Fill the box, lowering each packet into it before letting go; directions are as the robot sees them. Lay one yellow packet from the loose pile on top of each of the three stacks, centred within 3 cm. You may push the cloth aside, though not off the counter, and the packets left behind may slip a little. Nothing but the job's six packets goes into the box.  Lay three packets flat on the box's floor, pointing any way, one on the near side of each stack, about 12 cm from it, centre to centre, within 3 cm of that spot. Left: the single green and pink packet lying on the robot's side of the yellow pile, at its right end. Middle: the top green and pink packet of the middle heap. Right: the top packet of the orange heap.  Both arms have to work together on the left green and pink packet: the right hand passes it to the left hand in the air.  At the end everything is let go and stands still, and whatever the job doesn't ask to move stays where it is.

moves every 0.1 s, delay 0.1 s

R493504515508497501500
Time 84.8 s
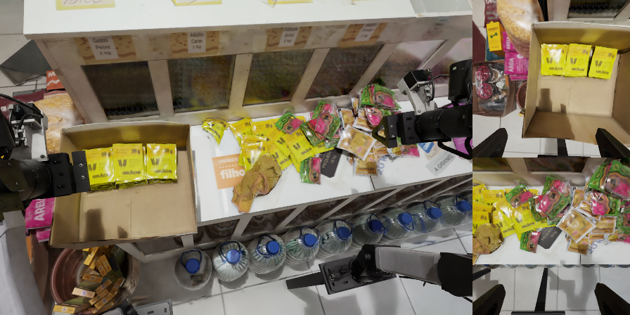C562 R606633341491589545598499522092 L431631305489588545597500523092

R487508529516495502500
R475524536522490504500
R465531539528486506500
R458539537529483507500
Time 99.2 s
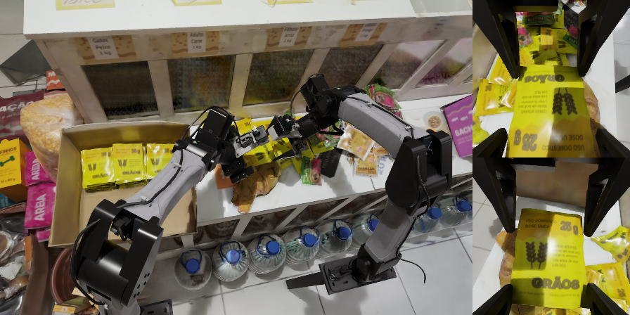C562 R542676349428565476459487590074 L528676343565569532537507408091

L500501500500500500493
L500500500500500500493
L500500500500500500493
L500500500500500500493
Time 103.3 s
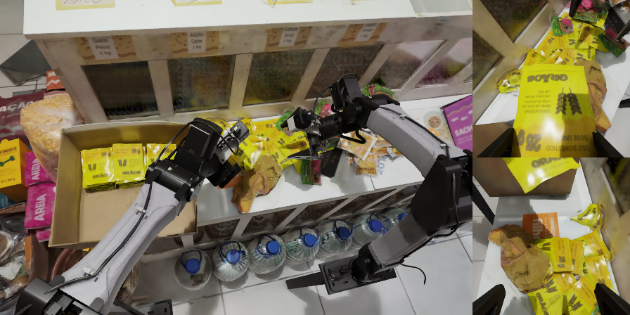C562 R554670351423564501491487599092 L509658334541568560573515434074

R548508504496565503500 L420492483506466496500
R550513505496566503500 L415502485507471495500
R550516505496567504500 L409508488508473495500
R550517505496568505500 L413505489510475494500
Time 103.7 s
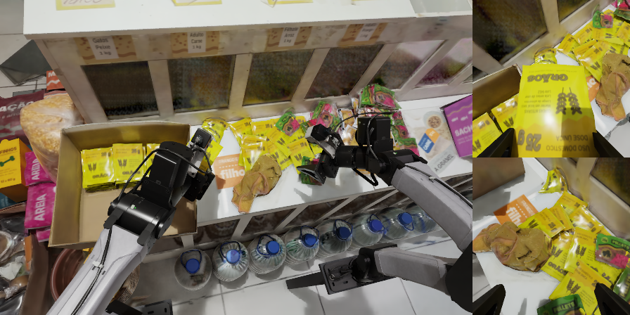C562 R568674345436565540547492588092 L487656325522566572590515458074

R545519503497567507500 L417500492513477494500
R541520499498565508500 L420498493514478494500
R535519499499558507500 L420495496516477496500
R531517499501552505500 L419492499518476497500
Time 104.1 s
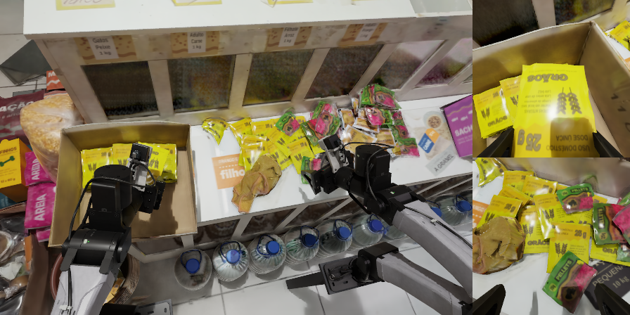C562 R578682340464568564587500549092 L459662319503562578598512486074

R526513501502542504500 L425492511519472500500
R522511501502535502500 L430492522520469503500
R520508502502528501500 L448501534517471504500
R516509501501523500500 L456509538515472503500
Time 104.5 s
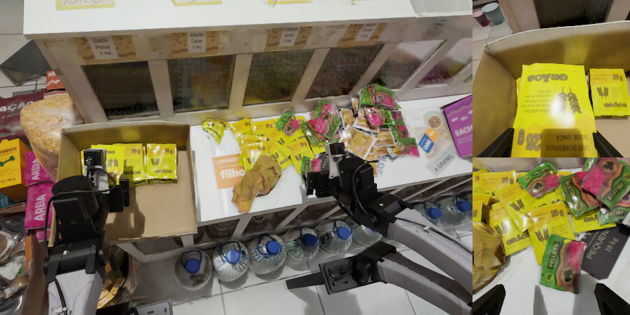C562 R581687338485569571599505516092 L438666320483555582599512513074

R514507501502518499500 L468516530512480503500
R513507500501515498500 L478515522511489502500
R511506500501512497500 L482509514511493502500
R509506500501509497500 L483508510510493502500
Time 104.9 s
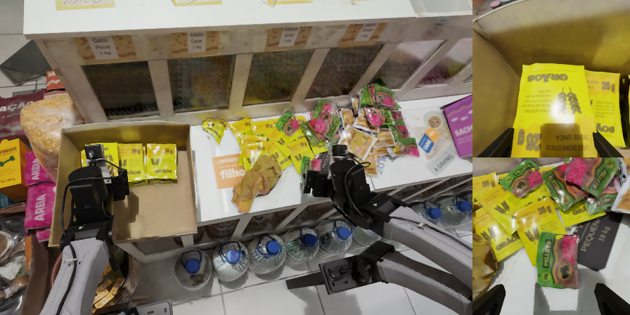C562 R582689338493570572600507503092 L432679328473556578596513524074

R509504500501507496500 L485506507509494502500
R509503501502505496500 L485505505508494501500
R509502501502505496500 L485503503507494501500
R508502501501504496500 L485503501506493501500
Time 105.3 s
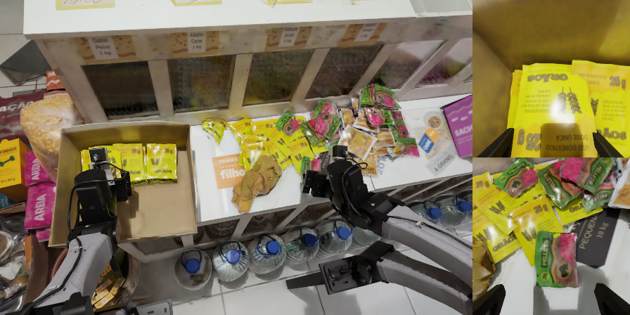C562 R582690338495570571600507500092 L432685329473556578596513524074

R508502500501504496500 L486499500506493501500
R507502500501503496500 L486496500506494501500
R505502500501502497500 L487496499505494501500
R504503500 L487496499505494501500
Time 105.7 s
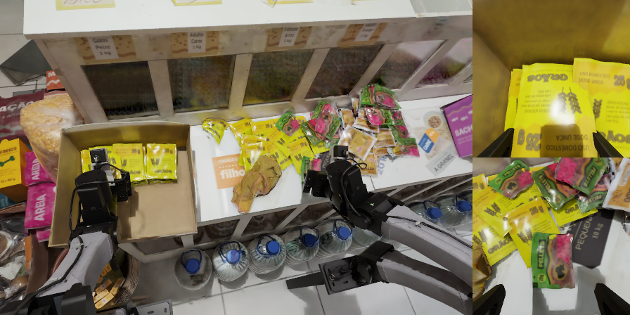C562 R584690338499569572600505497092 L431686330472556578596513525074

R502502499 L487496498505494501500
L487496498505494500500
L489496499504494500500
L492496500503496500500
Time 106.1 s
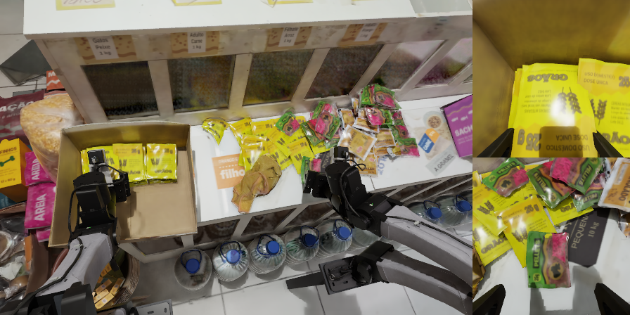C562 R585690338501569572600503496092 L430686329471554579595512527074

L496496501502497501500
L497497500
L498498500
hold
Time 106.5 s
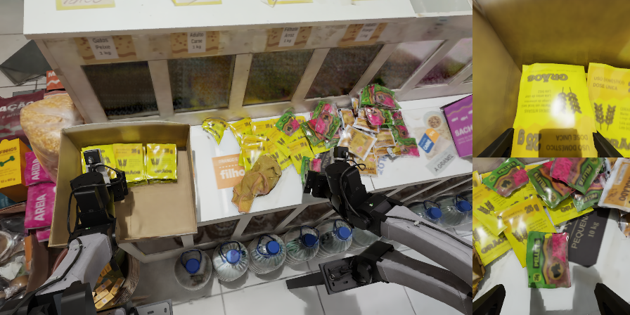C562 R585690338501569572600503496092 L428686329468552579594512531074

hold
hold
R494494511513501505495 L501500500500501500514
R488489522525502509495 L501500500500501500510
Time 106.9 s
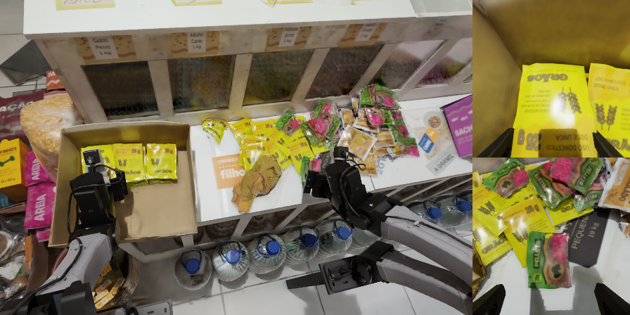C562 R585690338500568573600504496091 L428686329467552579594513531077

R490500520527502508493 L501500500500501500505
R491506517525502506494
R495510513517501502495 L505500491494500498500
R496509511511500501500 L509499481488499496500
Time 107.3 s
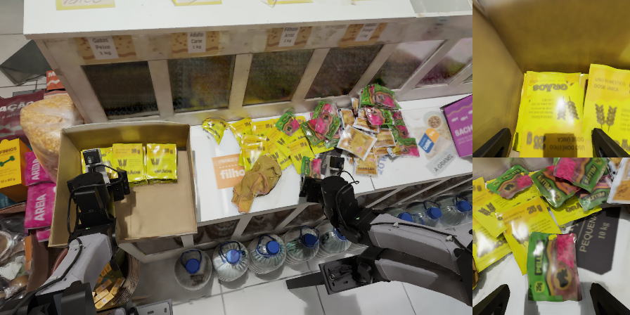C562 R583699339499557582600507497082 L428685329467552579594513531085

R497503512508500501500 L517485476485501494500
R498505510505500500500 L522469476484502492500
R500505508503500499500 L530451481482503487500
R501506506 L535446479478504483500
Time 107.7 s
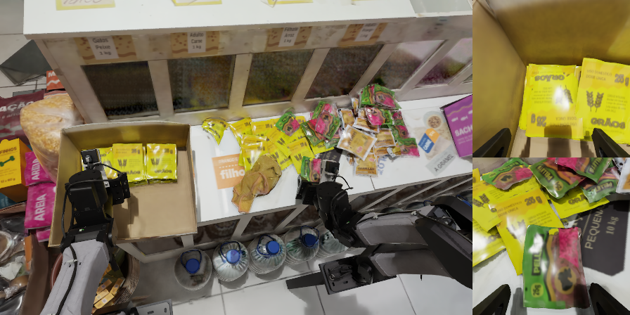C562 R582704340498554584600507497081 L431678325470560574595511530085

R503506504501500498500 L542456484481501485500
R504508502499500497500 L548469486484499488500
R504507501498500497500 L564490486484499490500
R504507500498500497500 L569497489484497493500
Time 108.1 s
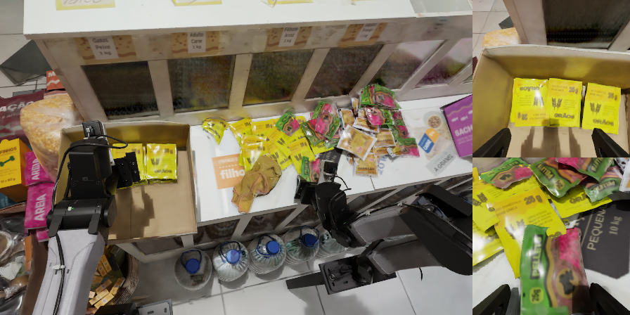C562 R582705341499552585600507497081 L444659327481568571597502525085

R504507500498500497495 L575500492484497494500
R504507500498500497495 L575500493484497495500
R503506500497499497493 L573497493484497496500
R502506499497499498493 L572496493484498497500
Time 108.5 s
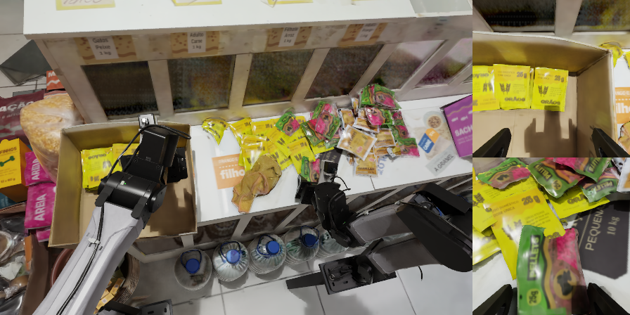C562 R583705341500552586600506496076 L473658328491578562598497519085

R501506499497498498493 L574498491483500497500
R500506499497498498493 L575501488482502497500
R499505499498498499493 L565507486478505496500
R498504498498499500493 L556512485473507495500
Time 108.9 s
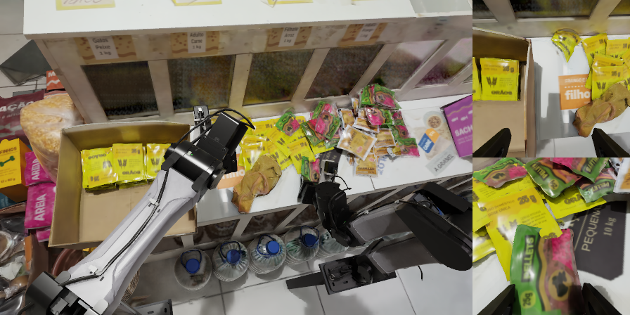C562 R584705342501552585600504496066 L501656331500584554599492513085

R498504498498499500493 L538515486471508494504
R498504498498499500493 L527514486471508494500
R503500492497500497493 L517513484474507495500
R508495487497501494493 L510511486478506497500
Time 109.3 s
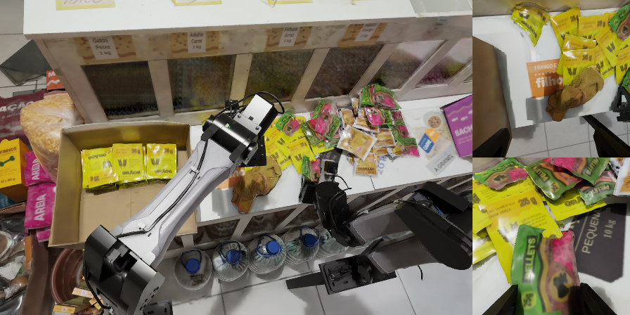C562 R584705342501551586600504496060 L517659334511593536599485509088

R508486486499501495493 L505511486481506499500
R507480487502501496500 L504510486483506499500
R505477492504502498500 L503508488486505500500
R503478495506503500500 L501507490489504501500
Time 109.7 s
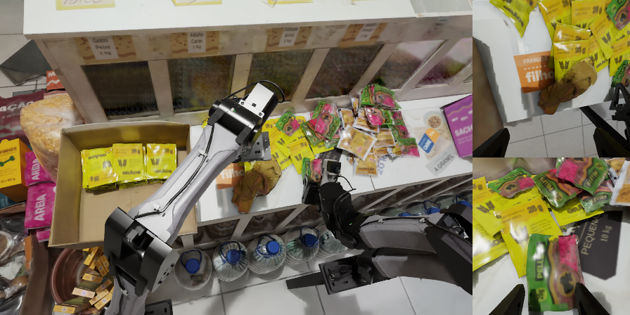C562 R583699340498550587600505499052 L520661335516595525598481508088

R504486497504503499500 L499505489491503502500
R505491498503504499500 L497505488492503502500
R506494500502504499500 L496504487492503502500
R505493500503504499500 L496504488492503502500
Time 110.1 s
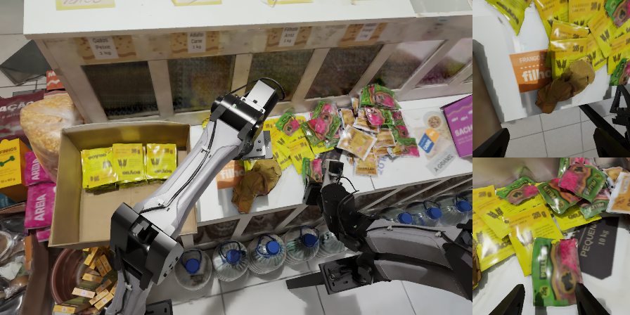C562 R583697339498549587600505500052 L521661336517596523598480508088

R504492501503504500500 L496504488493503503500
R504491501504504500500 L496504488493503503500
R504492502503504501500 L495505488493502503500
R502494502503503501500 L496504489494501502500
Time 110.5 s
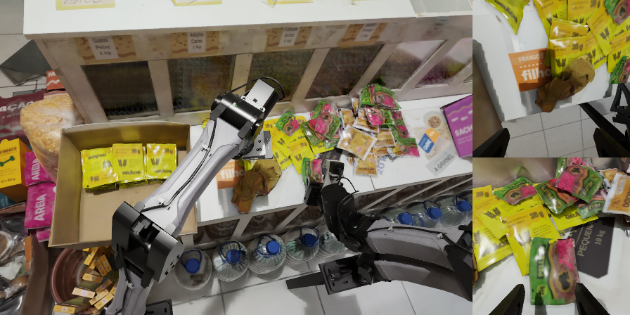C562 R584696338499548588600504499052 L521661335518596521598481507088

R501497501 L497503492496501502500
R500498501 L498501496
hold
hold
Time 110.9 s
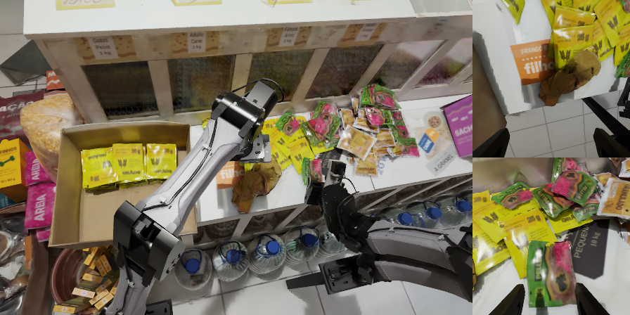C562 R584695339502546589600504496052 L520662333516597516598483506088

hold
hold
R499499501
hold
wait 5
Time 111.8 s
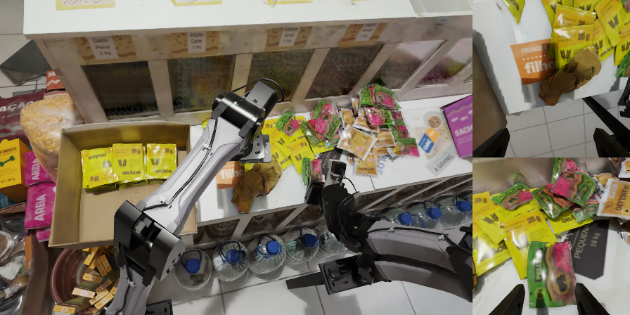C562 R584695339501546589600504496052 L520662333516597516598483506088

hold
hold
hold
hold
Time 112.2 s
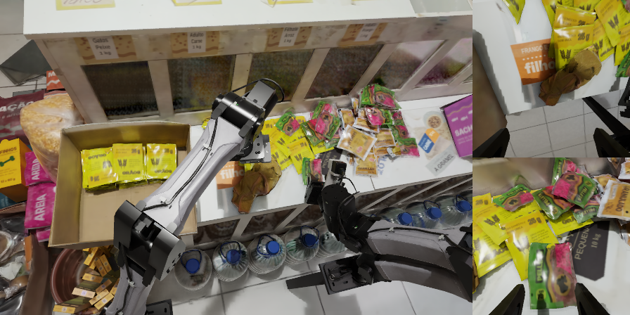C562 R584694339501546589600505496052 L520662333516597516598483506088

R499501499499499500540
R499501499499499500540
R499501499499499500521
hold
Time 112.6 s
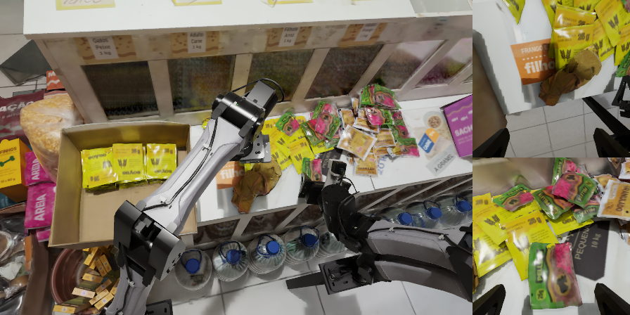C562 R584694339501546589600505496091 L520662333516597516598483506088

hold
hold
R497510500493495500495
R494518499487491500495
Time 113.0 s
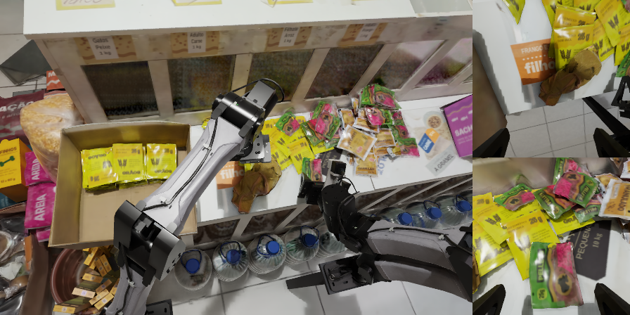C562 R583695339500546589600505497091 L520662333516597516598483506088

R496519504488492500493
R496516508492494500493
R497515508495496500495
R496510510500498501500
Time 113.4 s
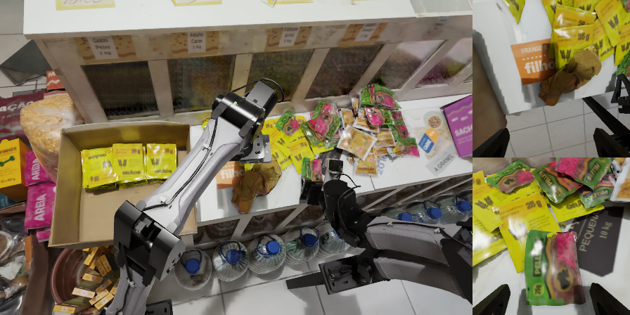C562 R584701339496557582600505501081 L520662333516597516598483506088

R495504511503499502500
R496503510504499501500
R499502508503500500500
R501504505501500499500
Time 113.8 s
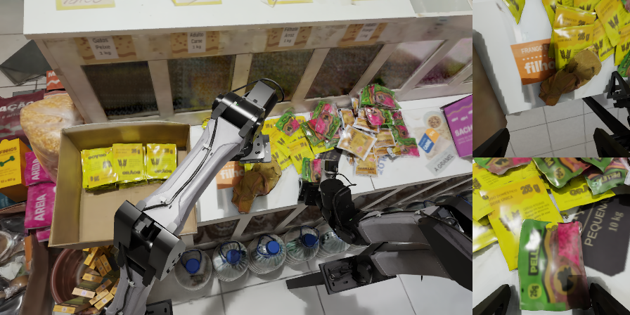C562 R584706340496559581600505502081 L520662333516597516598483506088

R501503503
R502503502
R502503501
R502503501
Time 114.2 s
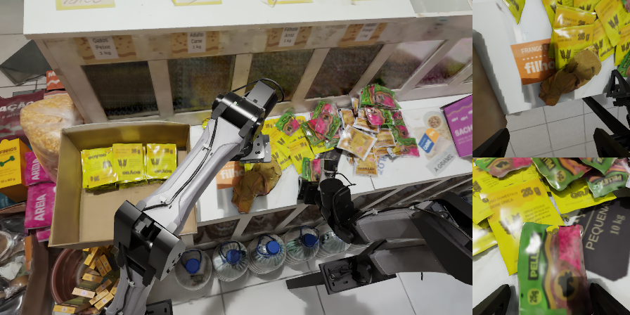C562 R584706341496558581600505502081 L520662333516597516598483506088

R502503500
R502503500
R502503500
R501503500
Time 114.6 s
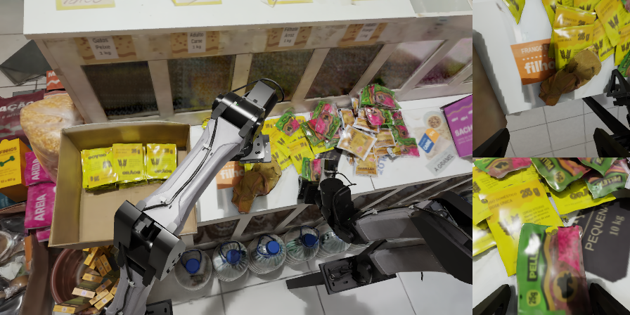C562 R584706341496558582600504502081 L520662333516597516598483506088

R501503499
R501503499
R501503498
R501503498
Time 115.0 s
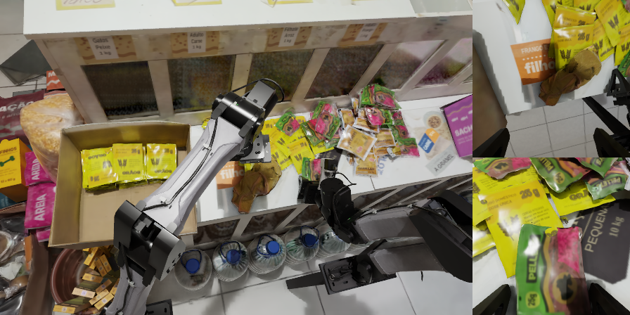C562 R584706341496557582600504502081 L520662333516597516598483506088

R501502499
R500501499499500500500
R500502499499500500495
R500501499500500500495
R500501499500500500493
R500501499499500500493
R500501499499500500493
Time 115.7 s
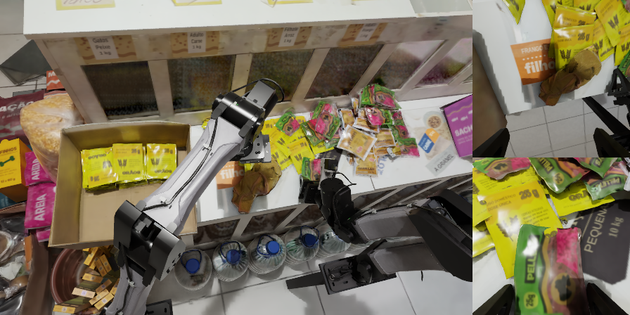C562 R584706342496557582600504502073 L520662333516597516598483506088

R500502499499500500493
R500501499499500500493
R500501499499500500493
R500501499499500500495
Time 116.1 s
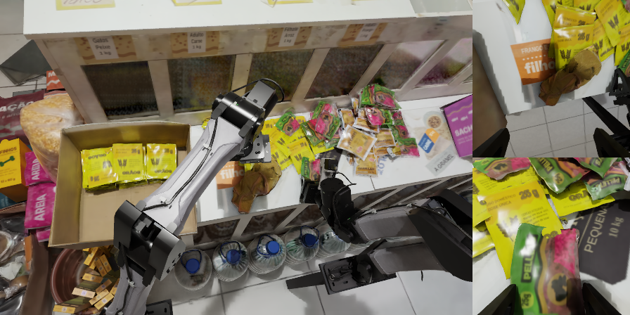C562 R584706342496557582600504501066 L520662333516597516598483506088

R500501499499500500495
R505496493499501497506
R510492487499502495500
R508483487501502496500
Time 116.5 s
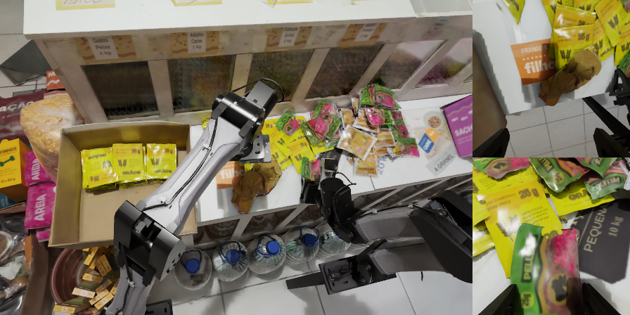C562 R585706341497558581600503501065 L520662333516597516598483506088

R506475491505502498500
R502473495508502500500
R500472499509502502500
R500480501508502501500
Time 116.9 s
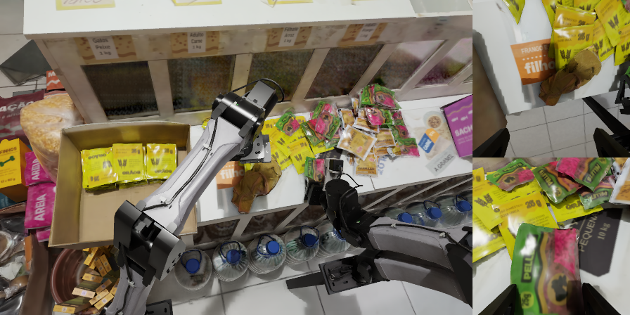C562 R585699339496556583600504503065 L520662333516597516598483506088

R501485502506503501500
R501489503505503500500
R501489504505503501500
R500487505506503502500
